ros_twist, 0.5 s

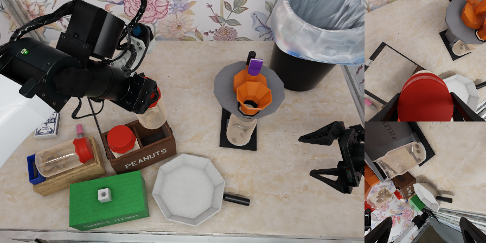R 237 -274 161, 29 70 -66, -61 -39 -69, 92. L 334 103 276, 47 -34 -81, -53 -85 5, 67. Camera 3 -1 710, 51 3 -86, 3 -100 -2

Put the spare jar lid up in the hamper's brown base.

right_twist: {linear: {x: -0.014, y: -0.045, z: -0.051}, angular: {x: 0.01, y: -0.01, z: -0.01}}
right_gripper: {position: 0.093}
left_twist: {linear: {x: 0.001, y: 0.000, z: -0.016}, angular: {x: 0.06, y: 0.02, z: -0.05}}
left_gripper: {position: 0.055}
